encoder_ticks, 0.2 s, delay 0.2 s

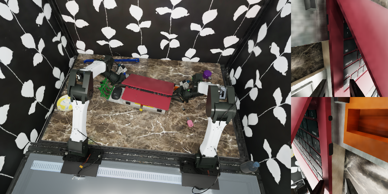R joints 3 119 72 -31 -49 19, 396 -161 42, 12 76 -64, -13 -62 -77, 29. L joints -6 135 104 -54 44 0, 451 139 49, 0 -71 -70, -14 -70 70, 31. Camera -175 -28 909, 54 4 -84, 9 -100 2
2077,3397,2871,1701,1489,2260,29,1983,3580,3232,1439,2554,2048,31

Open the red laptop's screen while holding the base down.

1964,3278,2868,1486,1472,2097,25,2063,3404,3089,1397,2544,2138,26
